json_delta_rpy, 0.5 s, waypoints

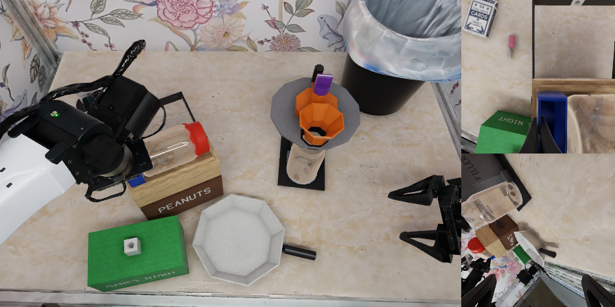R 217 -302 121, 27 73 -62, -61 -37 -70, 92. L 281 213 188, 38 20 -90, 44 -90 -2, 3. Camera 3 -1 710, 51 3 -86, 3 -100 -2

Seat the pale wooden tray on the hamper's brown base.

{"right": {"rotation": {"roll": 0.1, "pitch": 0.0, "yaw": 0.0}, "grip": 0.98}, "left": {"position": {"x": 0.4, "y": -2.5, "z": -11.6}, "rotation": {"roll": -0.7, "pitch": 0.1, "yaw": 0.0}, "grip": 0.00}}
